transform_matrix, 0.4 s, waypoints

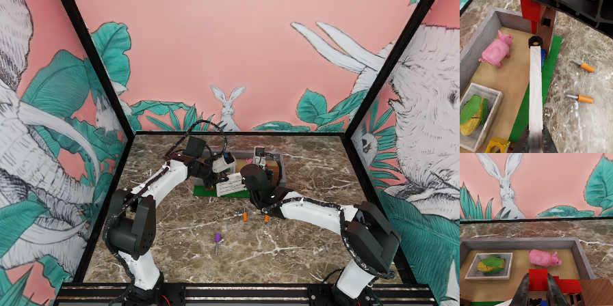R 403 -37 205, 95 -4 -32, -5 -100 -1, 18. L 376 76 146, 19 -70 -69, -96 -27 1, 12. Camera -106 61 884, 64 0 -77, 1 -100 1
right matrix: 0.317 -0.049 0.947 0.403 -0.026 -0.999 -0.042 -0.037 0.948 -0.011 -0.318 0.205; gripper: 0.018
left matrix: 0.193 -0.962 0.195 0.376 -0.661 -0.274 -0.699 0.076 0.725 0.006 -0.689 0.146; gripper: 0.012

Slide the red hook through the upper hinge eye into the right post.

right matrix: 0.320 -0.052 0.946 0.402 -0.012 -0.999 -0.051 -0.036 0.947 0.005 -0.320 0.199; gripper: 0.000
left matrix: 0.192 -0.962 0.195 0.376 -0.660 -0.274 -0.700 0.076 0.726 0.005 -0.687 0.146; gripper: 0.000
